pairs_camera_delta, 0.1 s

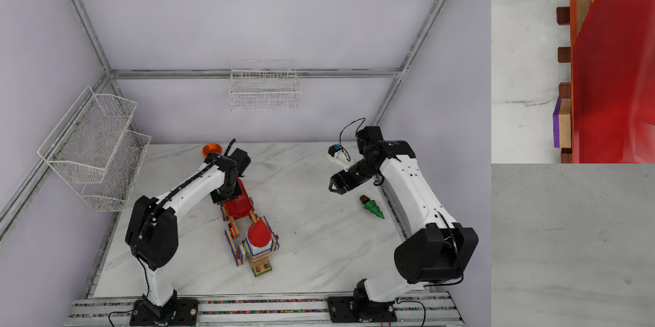R 320 71 807, -20 41 89, 85 -38 36, 73. L -77 129 861, -11 46 88, 93 -27 26, 28. Camera 878, 0 -65 -76

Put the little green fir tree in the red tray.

R: position x=+30 y=+0 z=+18 rotation rx=-1.8 ry=+3.4 rz=-0.3 grip=-1 | L: position x=+3 y=-6 z=-13 rotation rx=+0.8 ry=+0.9 rz=-1.3 grip=+1
